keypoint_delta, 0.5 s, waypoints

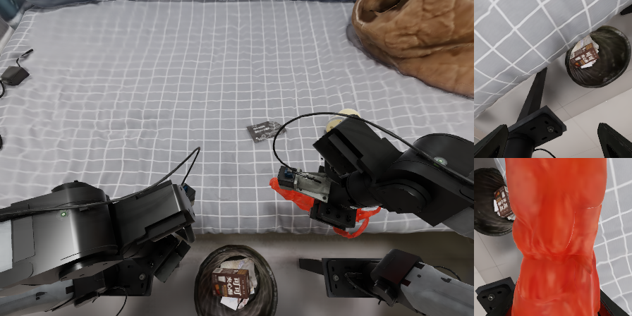R 167 444 98, -15 99 8, 32 -3 95, 60. L -162 453 18, -1 100 0, 81 1 -59, 91. Camera 1113, -1 91 41, 100 1 0

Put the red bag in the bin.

R500501502498497499492502487 L477491530510500507494501499
